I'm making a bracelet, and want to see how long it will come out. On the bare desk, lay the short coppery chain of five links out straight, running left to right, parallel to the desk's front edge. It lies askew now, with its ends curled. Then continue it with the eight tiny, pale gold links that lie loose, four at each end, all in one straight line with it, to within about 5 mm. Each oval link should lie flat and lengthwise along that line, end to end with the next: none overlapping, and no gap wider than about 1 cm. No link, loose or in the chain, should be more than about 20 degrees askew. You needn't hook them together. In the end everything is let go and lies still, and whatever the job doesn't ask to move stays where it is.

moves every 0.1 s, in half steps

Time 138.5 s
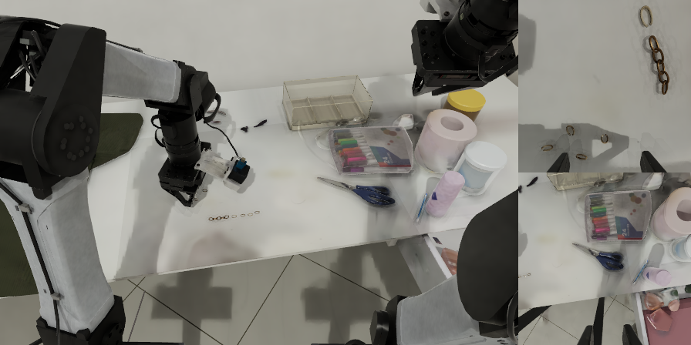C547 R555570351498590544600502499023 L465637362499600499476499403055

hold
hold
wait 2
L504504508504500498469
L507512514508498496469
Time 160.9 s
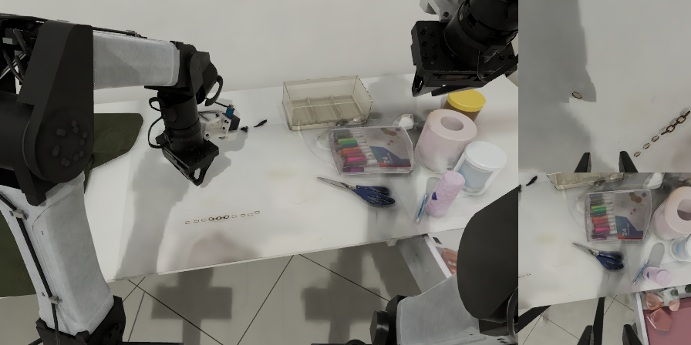C547 R555570351498590543600502499023 L467629366499600502576502436023

L501530566494348498500
L500544550496346498500
L497554522494376498500
L499556516496404500500
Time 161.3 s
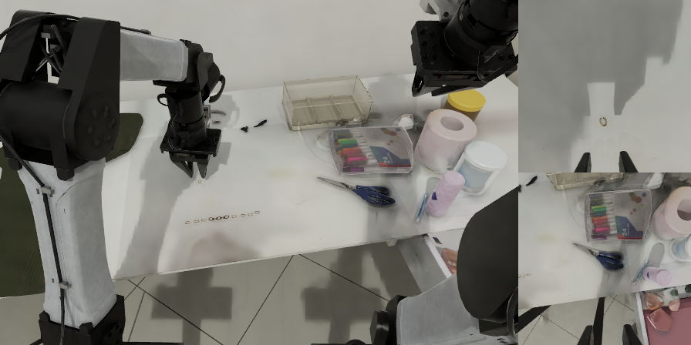C547 R555570351498590543600502499023 L467634372499600499600501495023

L501546514500438500500
L500542510500462500500
L498538504498480500500
L498536502496488500500
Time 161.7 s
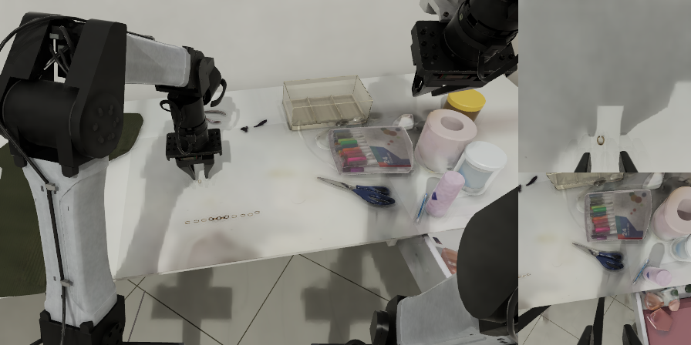C547 R555570351498590543600502499023 L468637373500600501599500514023

L496532500496492500500
L496528498496494502500
L496526498496494502500
L496524498496496502500
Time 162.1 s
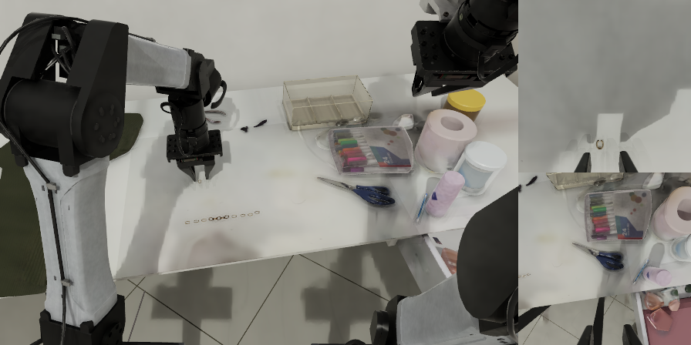C547 R555570351498590543600502499023 L468638374500600501599500515023

L494524498494496502500
L494522496496496502500
L496514498
L496504500
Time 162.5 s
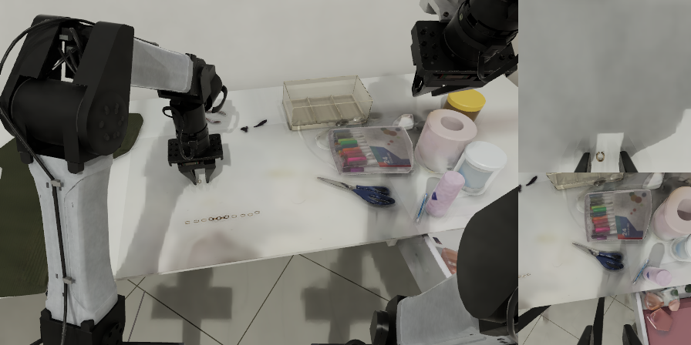C547 R555570351498590543600502499023 L468640373500600499599500517023

L496502498
L496502498
L496502498
L496502498
L496502498
L496502498
L496502498
L496502498
L496502498
L496504498498500500482
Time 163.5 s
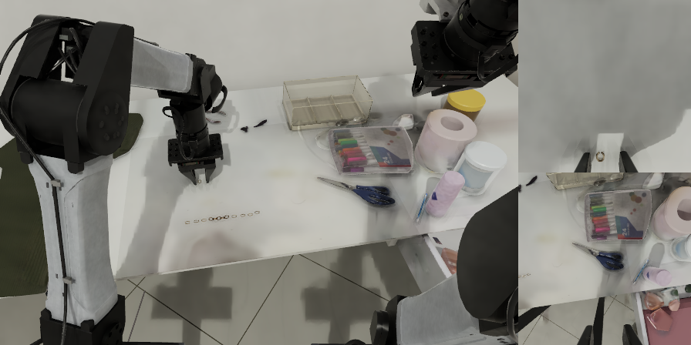C547 R555570351498590543600502499023 L467640373500600499599500517019

L496506498498500500482
L500506498498502500492
L506504498
L506502498
L506500498
L503480488496510500500
L501460478494516502500
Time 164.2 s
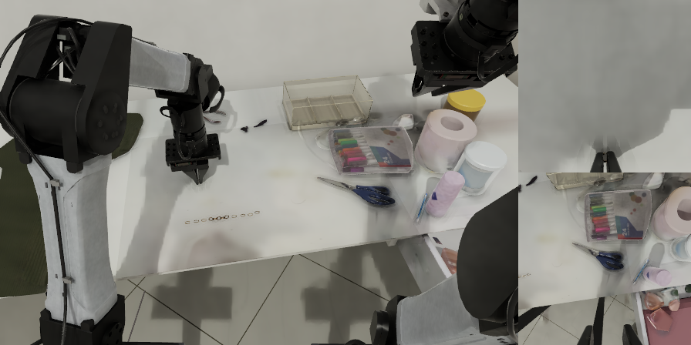C547 R555570351498590543600502499023 L466640373499600498599501517005

L496442462498554500500
L492422448502590498500
L487424429508620494500
L484434417510636494500
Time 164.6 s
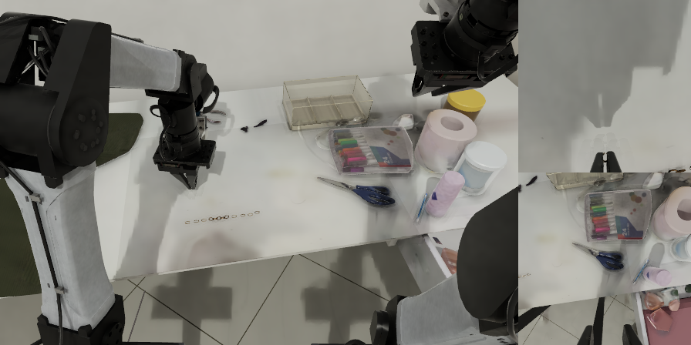C547 R555570351498590543600502499023 L464634363499600496598500480005

L482454411510644496500
L484466419510650496500
L492488452512652497500
L499508478514654495500
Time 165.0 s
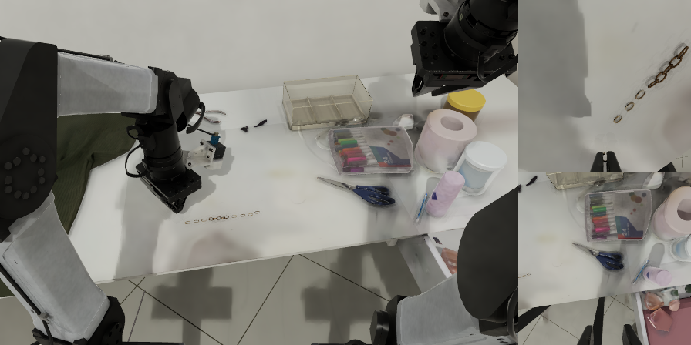C547 R555570351498590543600502499023 L460633348499600496563498423005

L504522498512626497500
L508524508512598497500
L509512514510562496500
L509508514508538496500
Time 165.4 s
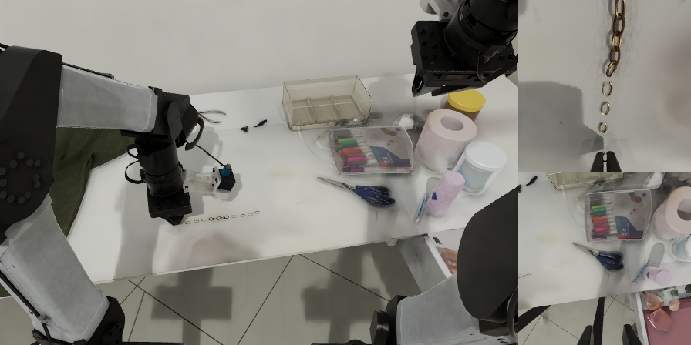C547 R555570351498590543600502499023 L459638347498600498525498403005

L510502510506522496500
L508502504502516496500
L508500504502510498500
L510496506502508498500
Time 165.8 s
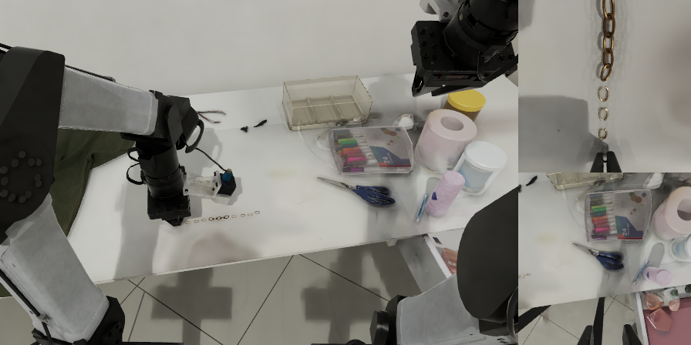C547 R555570351498590543600502499023 L459639347498600498520499402005

L510494506502506498500
L510494504502506496500
L510492504502506496500
L510492504502506496500
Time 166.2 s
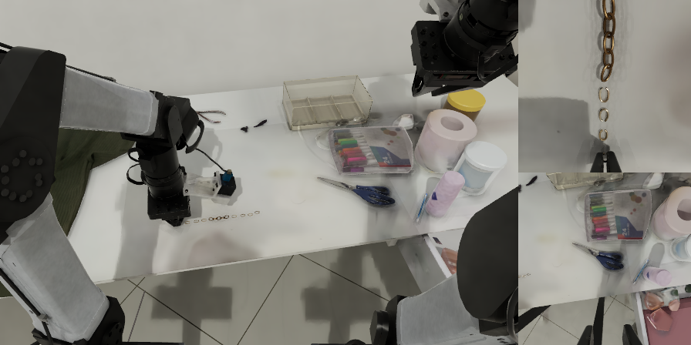C547 R555570351498590543600502499023 L459639347498600498519499402005

L508492504502506496500
L508492504
L508492504
L508492504
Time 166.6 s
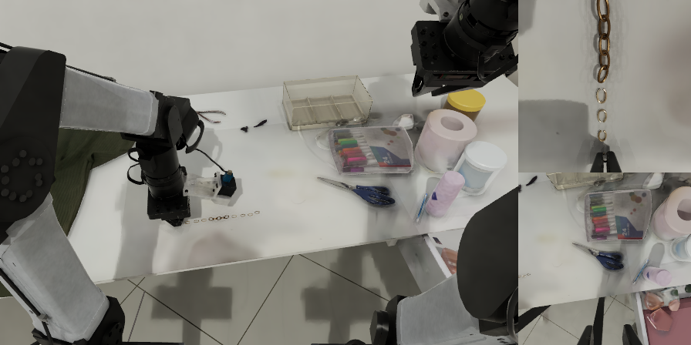C547 R555570351498590543600502499023 L459639347499600498517499402005

L506494506
L504494506
L502494506
L502494506
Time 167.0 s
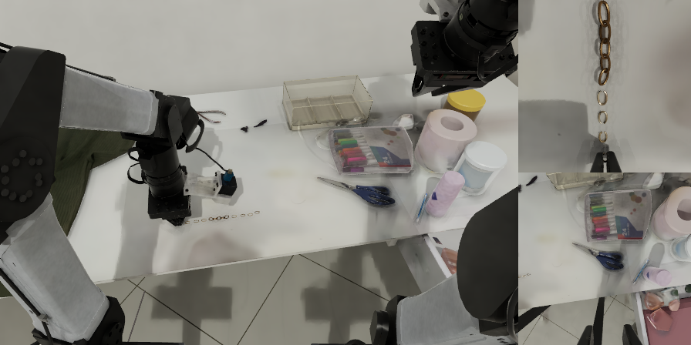C547 R555570351498590543600502499023 L460639347500600499517499401005

L500494504
L500496502
hold
hold
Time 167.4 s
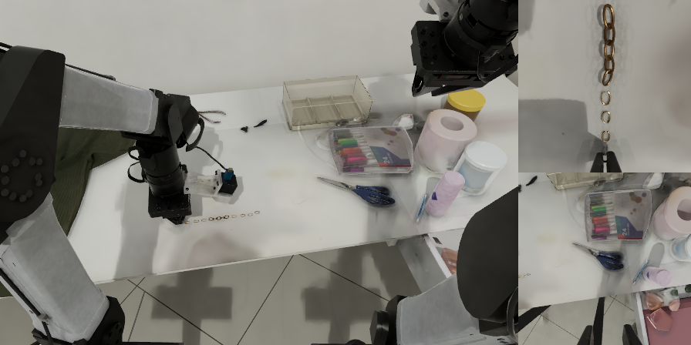C547 R555570351498590543600502499023 L460639348500600499517499401005

L500498498500500500519
L500500498500500502519
L500498498500500502511
L498498498
